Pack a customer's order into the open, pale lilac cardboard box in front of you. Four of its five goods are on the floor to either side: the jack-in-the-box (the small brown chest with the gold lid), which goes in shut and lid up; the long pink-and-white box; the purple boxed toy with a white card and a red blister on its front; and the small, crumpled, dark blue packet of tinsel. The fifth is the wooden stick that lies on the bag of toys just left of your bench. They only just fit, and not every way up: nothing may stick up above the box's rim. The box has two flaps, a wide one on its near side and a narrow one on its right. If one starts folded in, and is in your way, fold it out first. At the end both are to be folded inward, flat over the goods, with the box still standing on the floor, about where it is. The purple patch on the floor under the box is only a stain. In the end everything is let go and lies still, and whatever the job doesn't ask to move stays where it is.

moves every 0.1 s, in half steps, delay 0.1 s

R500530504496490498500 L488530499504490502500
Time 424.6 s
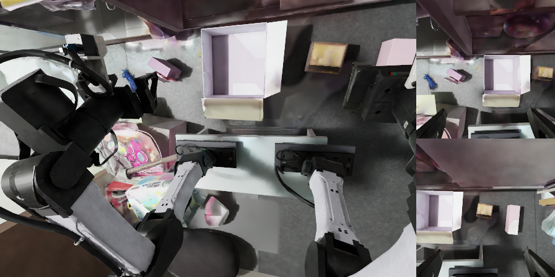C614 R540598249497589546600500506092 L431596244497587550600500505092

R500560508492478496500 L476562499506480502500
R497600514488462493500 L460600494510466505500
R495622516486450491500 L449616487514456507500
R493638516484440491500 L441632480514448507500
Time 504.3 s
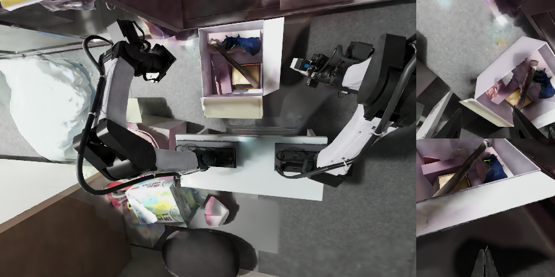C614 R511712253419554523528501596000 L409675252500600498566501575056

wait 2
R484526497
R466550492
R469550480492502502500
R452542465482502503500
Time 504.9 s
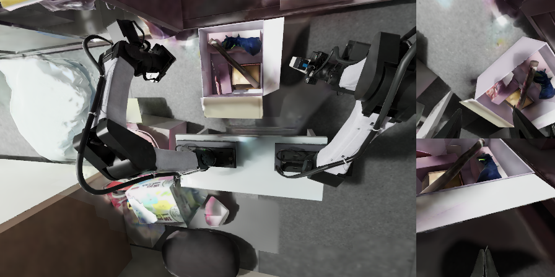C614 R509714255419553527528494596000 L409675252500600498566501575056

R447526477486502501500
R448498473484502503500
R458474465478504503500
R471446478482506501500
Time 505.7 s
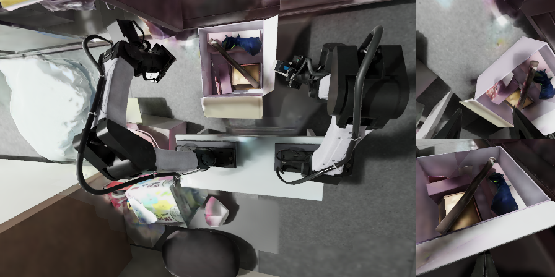C614 R495704252419554523526498596000 L409675252500600498566501575056

R422486491487508481500
R452502497487510485500
R456522499489512483500
R452538501491512481500
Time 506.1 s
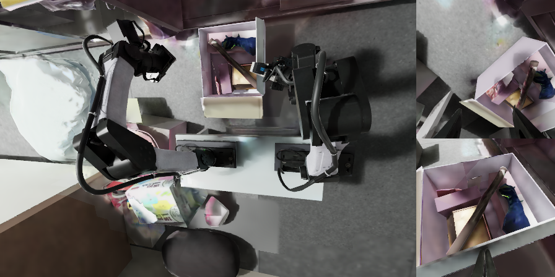C614 R483700250423561519524500597000 L409675252500600498566501575056

R460534502493508486500
R474544504493510488500
R483552509495510490500
R482558507496508492500
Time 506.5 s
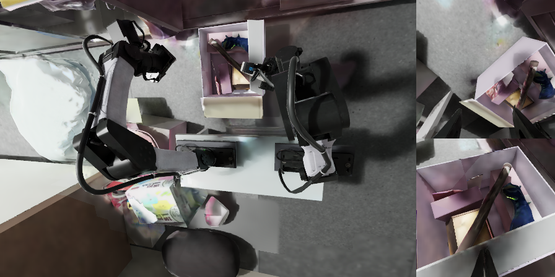C614 R477704250427565519526501596000 L409675252500600498566501575056

R484558503498506494500
R494542504498506494500
R498528502498504496500
R498490504
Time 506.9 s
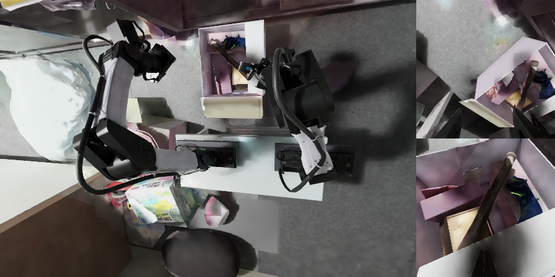C614 R474710250428567520528501596000 L409675252500600498566501575056

R498464504
R517460481494498504500
R534464462491494512500
R535488456489492511500
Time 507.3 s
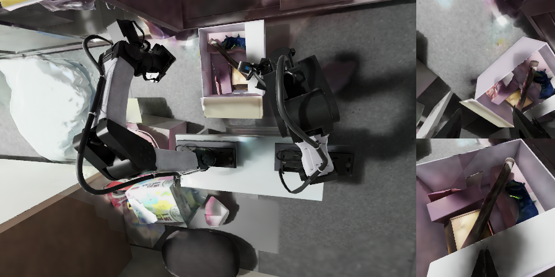C614 R475706249428567519528502596000 L409675252500600498566501575056

R541500448487488513500
R539502442489484519500
R548506429487482521500
R547512417482478525500
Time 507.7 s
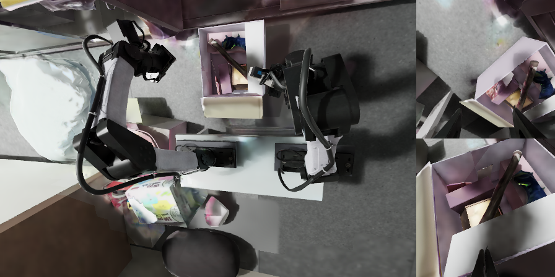C614 R483705242423563511525514596000 L409675252500600498566501575056

R541514408482474529500
R533508424492476530500
R524504437500476534500
R522506437500474536500
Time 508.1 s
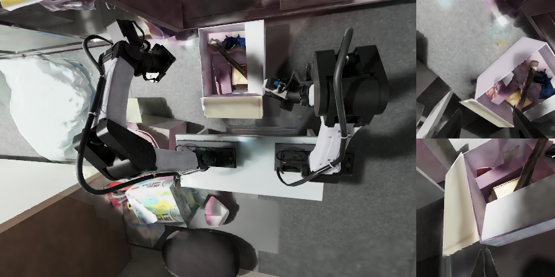C614 R491708226417555494516535592000 L409675252500600498566501575056

R515508455508480531500
R512526463516480529500
R515540457510482529500
R512566465509486523500
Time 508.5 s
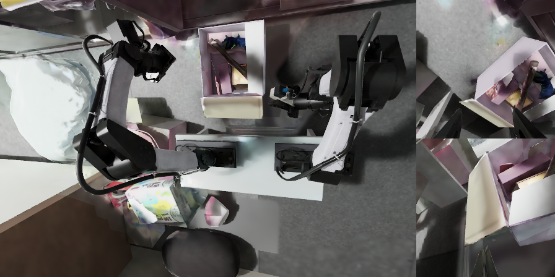C614 R495710217411540481502546589000 L409675252500600498566501575056

R507582480519490513500
R500588492520494507500
R477558489512496505500
R451530487506498502500
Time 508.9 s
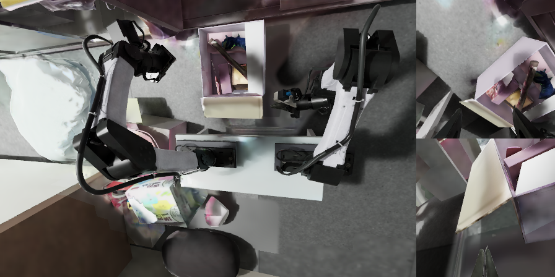C614 R496723215409536479495540591000 L409675252500600498566501575056

R431502484494500504500
R424486467474504504500
R436470466464508502500
R448460463456510499500
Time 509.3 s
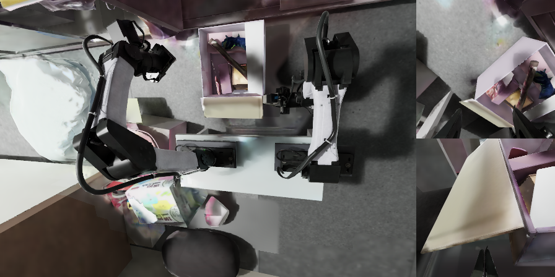C614 R487727217409538482490522597000 L409675252500600498566501575056

R473444454454510497500
R488434457460508496500
R496422470472506498500
R495420482486502501500
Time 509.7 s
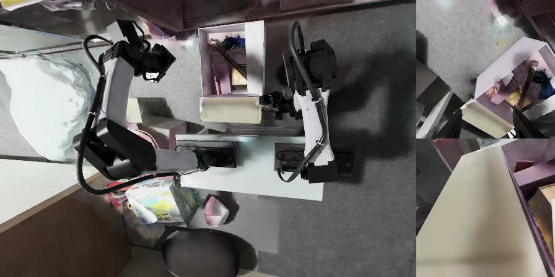C614 R481718212409537481495536593000 L409675252500600498566501575056

R496420496492500500500
R496422508496498496500
R492428528503498488500
R494436542509498481500
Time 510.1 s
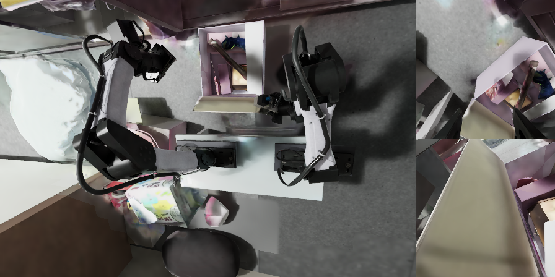C614 R481707212409537480497542591000 L409675252500600498566501575056

R493452558512498471500
R496468572514498463500
R497490558512498469500
R496508576518498471500
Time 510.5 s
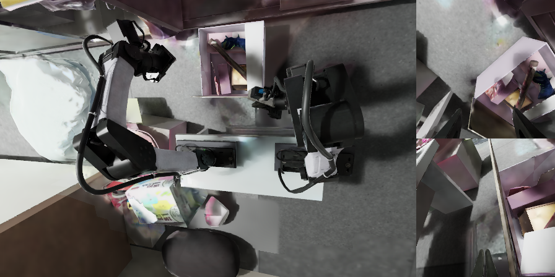C614 R480695220416550480502540591000 L409675252500600498566501575056

R497520578512498469500
R496518566512498475500
R494530570515496479500
R496544568513496477500
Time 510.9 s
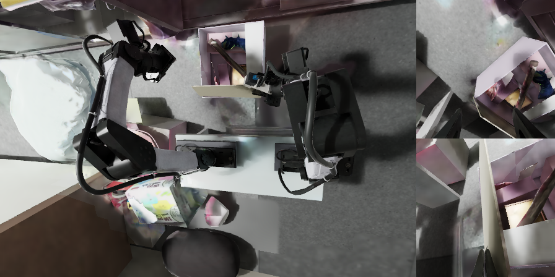C614 R480697230423561481507537593000 L409675252500600498566501575056

R497542554511496481500
R502552534507494484500
R503560520503494486500
R503568516503494488500
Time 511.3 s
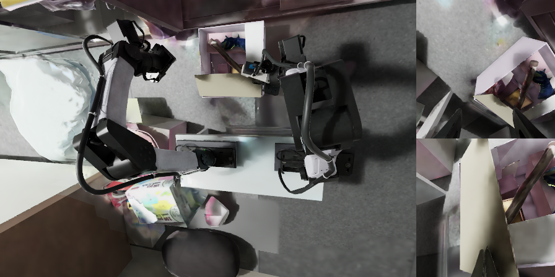C614 R479702239428568484509532594000 L409675252500600498566501575056

R505566514503496490500
R504548508502496494500
R502530506504496496500
R512482507504496496500
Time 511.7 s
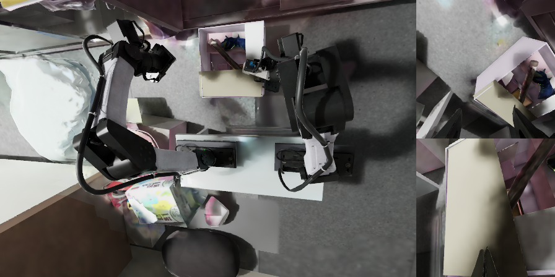C614 R480709240431570482510533594000 L409675252500600498566501575056

R521444509504496496500
R543420521508496498518
R560414540516498503518
R580432539514496503533
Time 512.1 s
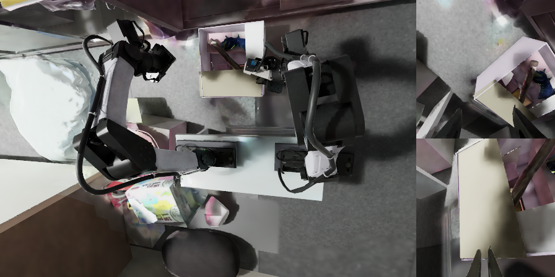C614 R482702239432570479510537593007 L409675252500600498566501575056

R584442541516494503522
R585444551520490503531
R587442555524490501522
R559462546524488499510
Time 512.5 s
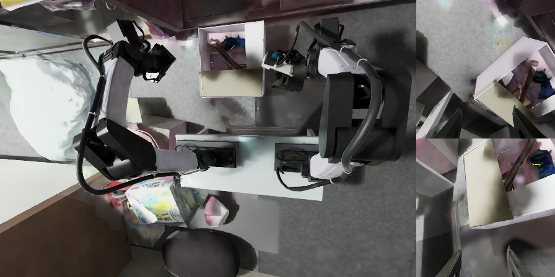C614 R498689243431569479512541591055 L409675252500600498566501575056

R530484534522488499500
R511496519516490499500
R505498510510492499500
R505498510508494498500
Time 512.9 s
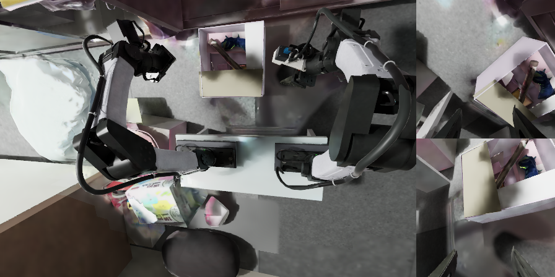C614 R503686247431570482510534593060 L409675252500600498566501575056

R503498510506496498500
R503500510506498498500
R502500508
R502500504
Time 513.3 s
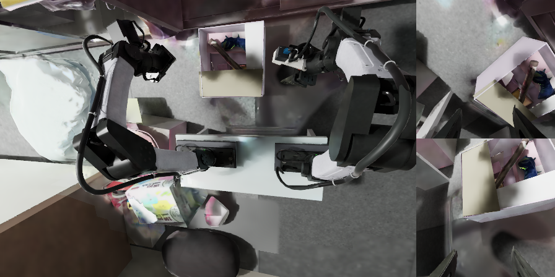C614 R504686247431570482508532594060 L409675252500600498566501575056

R502498504
R500498504
R500498504
R500498504
hold
